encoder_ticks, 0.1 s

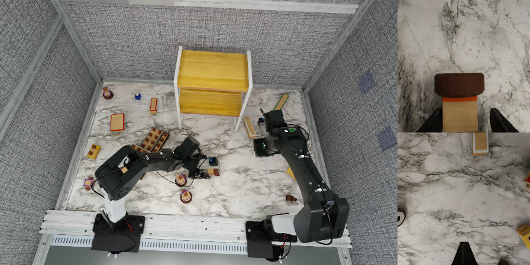R joints 10 81 70 -64 0 -1, 289 -253 159, 24 4 -97, 18 -98 0, 0. L joints -43 110 53 1 34 38, 235 -49 25, -5 -73 -68, -100 5 2, 52. Camera -91 0 981, 48 0 -88, 4 -100 2
2159,2973,2842,1319,2042,2040,0,1555,3295,2651,2057,2436,2481,52

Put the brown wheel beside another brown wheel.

2159,2973,2842,1319,2042,2040,0,1551,3302,2652,2077,2419,2464,53
